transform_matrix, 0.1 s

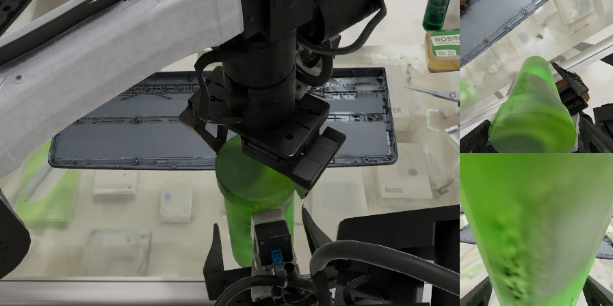R 223 -1 61, 98 17 -5, 17 -98 0, 91. L 232 -4 173, -1 1 -100, -53 -85 0, 91. Camera -110 -21 694, 56 7 -82, 3 -100 -7
right matrix: 0.047 0.173 0.984 0.223 0.012 -0.985 0.173 -0.001 0.999 0.004 -0.049 0.061; gripper: 0.091
left matrix: 0.845 -0.534 -0.008 0.232 -0.534 -0.845 0.006 -0.004 -0.011 -0.001 -1.000 0.173; gripper: 0.091

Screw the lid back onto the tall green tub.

right matrix: 0.055 0.170 0.984 0.223 0.024 -0.985 0.169 -0.003 0.998 0.014 -0.059 0.058; gripper: 0.092
left matrix: 0.841 -0.536 0.078 0.229 -0.528 -0.843 -0.102 0.004 0.121 0.045 -0.992 0.220
